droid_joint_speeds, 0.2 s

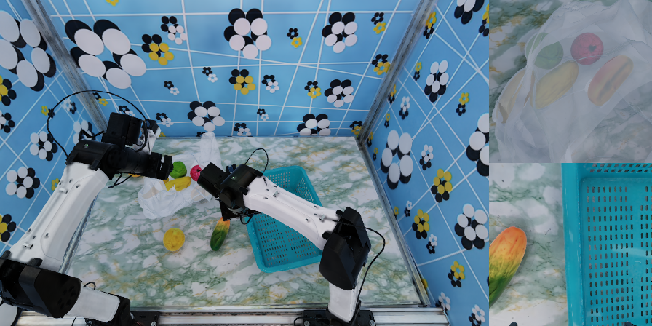R joints 53 106 99 -73 20 39, 276 -34 182, 36 -8 -93, 18 -97 15, 60. L joints -13 85 93 -62 0 0, 365 218 285, 56 -13 -82, -23 -97 0, 94. Camera -117 -46 879, 63 1 -77, 0 -100 -1

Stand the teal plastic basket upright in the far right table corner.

[0.08, 0.33, 0.41, -0.27, -0.01, 0.00, 0.38, 0.00, 0.00, -0.01, 0.01, -0.01, 0.00, 0.00]
